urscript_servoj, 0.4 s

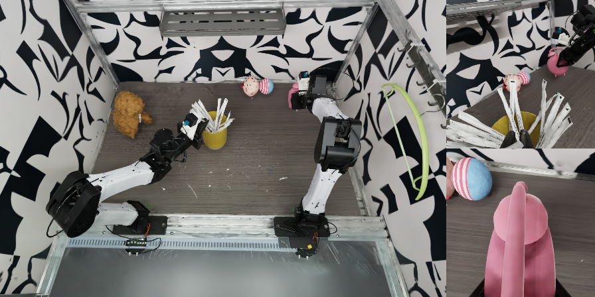R joints -7 112 83 -18 -10 -10, 524 -337 115, 69 9 -72, 13 -99 0, 44. L joints -40 71 30 41 2 11, 313 53 235, 77 -64 -5, -63 -75 -18, 7. Camera -192 -35 917, 50 3 -86, 1 -100 -2
servoj([-0.1169, 1.9583, 1.4400, -0.3072, -0.1752, -0.1760]) # right
rq_move(132) # right
servoj([-0.6917, 1.2351, 0.5250, 0.7071, 0.0310, 0.1863]) # left
rq_move(236) # left

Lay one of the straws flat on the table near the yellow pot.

servoj([-0.1811, 2.1496, 1.6974, -0.3698, -0.1430, -0.1491]) # right
rq_move(161) # right
servoj([-0.7187, 1.1131, 0.5499, 0.6113, 0.0088, 0.1973]) # left
rq_move(241) # left
